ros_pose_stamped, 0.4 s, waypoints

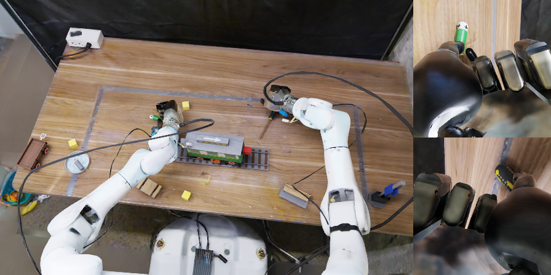R 720 -211 50, 31 -18 -93, -57 -82 -4, 41, tips 33 -132 245, 35 -185 246, 32 -137 144, 51 -142 133, 63 -144 118. L 638 233 19, 32 69 -65, 94 -33 11, 5, tips -36 157 229, -37 171 229, -17 148 143, 1 156 132, 19 161 122. Camera 32 1 1135, 43 4 -90, 9 -100 0
right_pose: {position: {x: 0.7203, y: -0.2107, z: 0.0497}, orientation: {x: 0.937, y: -0.298, z: 0.179, w: 0.038}}
right_gripper: {position: 0.0415}
right_thumb: {thumb_x: 0.0327, thumb_y: -0.1318, thumb_z: 0.2453}
right_index: {index_x: 0.0350, index_y: -0.1849, index_z: 0.2459}
right_middle: {middle_x: 0.0316, middle_y: -0.1374, middle_z: 0.1436}
right_ring: {ring_x: 0.0509, ring_y: -0.1416, ring_z: 0.1326}
right_little: {little_x: 0.0626, little_y: -0.1438, little_z: 0.1184}
left_pose: {position: {x: 0.6377, y: 0.2335, z: 0.0185}, orientation: {x: -0.729, y: -0.542, z: -0.368, w: 0.198}}
left_gripper: {position: 0.0054}
left_thumb: {thumb_x: -0.0364, thumb_y: 0.1574, thumb_z: 0.2295}
left_index: {index_x: -0.0374, index_y: 0.1706, index_z: 0.2294}
left_middle: {middle_x: -0.0171, middle_y: 0.1482, middle_z: 0.1431}
left_ring: {ring_x: 0.0007, ring_y: 0.1559, ring_z: 0.1321}
left_little: {little_x: 0.0187, little_y: 0.1607, little_z: 0.1221}

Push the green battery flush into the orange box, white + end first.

right_pose: {position: {x: 0.7205, y: -0.2107, z: 0.0498}, orientation: {x: 0.937, y: -0.299, z: 0.179, w: 0.039}}
right_gripper: {position: 0.0435}
right_thumb: {thumb_x: 0.0329, thumb_y: -0.1325, thumb_z: 0.2452}
right_index: {index_x: 0.0351, index_y: -0.1846, index_z: 0.2458}
left_pose: {position: {x: 0.6306, y: 0.2355, z: 0.0074}, orientation: {x: -0.732, y: -0.538, z: -0.364, w: 0.206}}
left_gripper: {position: 0.0324}
left_thumb: {thumb_x: -0.0420, thumb_y: 0.1458, thumb_z: 0.2346}
left_index: {index_x: -0.0417, index_y: 0.1837, index_z: 0.2345}
